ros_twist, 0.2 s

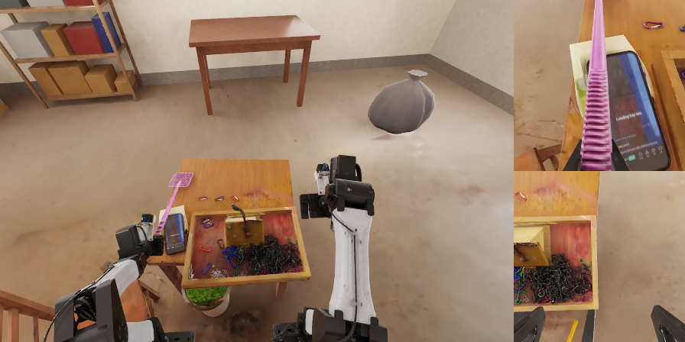R 273 -278 302, 48 0 -88, -2 -100 -1, 95. L 340 292 65, 75 -3 -66, -5 -100 -1, 21. Camera -114 -64 876, 70 -4 -72, -7 -100 0

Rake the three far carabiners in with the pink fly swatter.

right_twist: {linear: {x: 0.000, y: 0.000, z: 0.000}, angular: {x: 0.00, y: 0.00, z: 0.00}}
right_gripper: {position: 0.095}
left_twist: {linear: {x: 0.000, y: 0.000, z: 0.000}, angular: {x: 0.00, y: 0.00, z: 0.00}}
left_gripper: {position: 0.000}
